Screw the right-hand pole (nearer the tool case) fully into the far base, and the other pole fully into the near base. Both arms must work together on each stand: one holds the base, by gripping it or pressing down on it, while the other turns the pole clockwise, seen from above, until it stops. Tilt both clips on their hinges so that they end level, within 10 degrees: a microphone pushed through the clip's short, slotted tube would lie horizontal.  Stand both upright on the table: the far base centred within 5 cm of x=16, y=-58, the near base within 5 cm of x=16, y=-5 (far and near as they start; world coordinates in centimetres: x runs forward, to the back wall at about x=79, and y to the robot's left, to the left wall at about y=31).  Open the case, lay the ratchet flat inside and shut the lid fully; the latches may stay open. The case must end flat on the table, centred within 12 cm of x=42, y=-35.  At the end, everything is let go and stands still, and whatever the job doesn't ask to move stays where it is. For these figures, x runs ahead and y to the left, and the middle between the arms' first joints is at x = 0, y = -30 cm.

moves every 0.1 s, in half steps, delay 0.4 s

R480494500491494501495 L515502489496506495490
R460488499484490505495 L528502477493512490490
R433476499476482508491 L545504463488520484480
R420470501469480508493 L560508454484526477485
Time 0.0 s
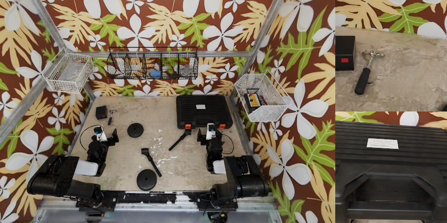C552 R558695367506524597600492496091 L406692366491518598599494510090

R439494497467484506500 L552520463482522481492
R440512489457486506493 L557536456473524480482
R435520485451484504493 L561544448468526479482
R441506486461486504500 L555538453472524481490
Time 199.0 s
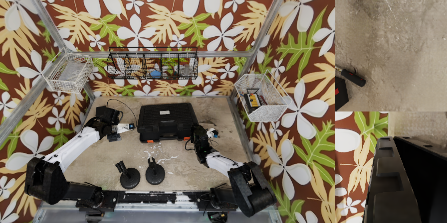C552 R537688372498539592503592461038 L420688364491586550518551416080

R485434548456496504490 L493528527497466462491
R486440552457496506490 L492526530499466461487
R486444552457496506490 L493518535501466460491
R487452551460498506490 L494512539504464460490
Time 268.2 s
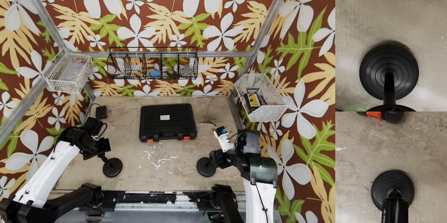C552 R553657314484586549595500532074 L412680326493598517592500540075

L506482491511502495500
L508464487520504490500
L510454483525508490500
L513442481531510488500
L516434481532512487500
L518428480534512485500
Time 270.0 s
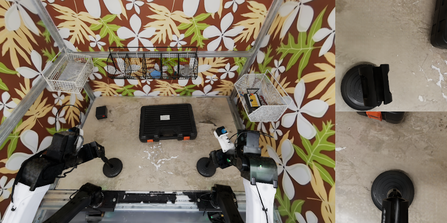C552 R553657314484586549595500532074 L413658319507582557593474526075

L511490502501504494500
L511490502501504494500
L511490502501504494500
L511490502501504494500
L511490502501504494500
L511490502501504494500
L508492501
L507496503
L504500502
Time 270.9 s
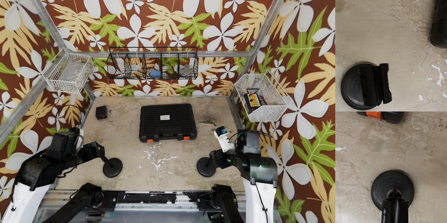C552 R553657314484586549595500532074 L413658319508582557593474525075

hold
hold
hold
hold
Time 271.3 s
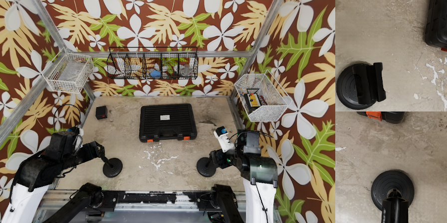C552 R553657314484586549595500532074 L414657319510581557593471524075

hold
hold
hold
hold
hold
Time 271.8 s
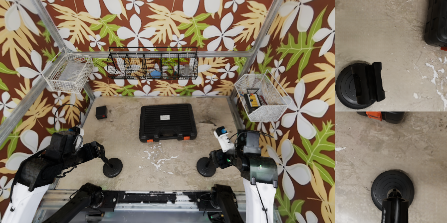C552 R553657314484586549595500532074 L415657319511582557593471524075

hold
hold
hold
hold
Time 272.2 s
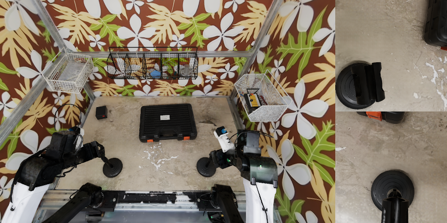C552 R553657314484586549595500532074 L415657319511582557593472523075

done
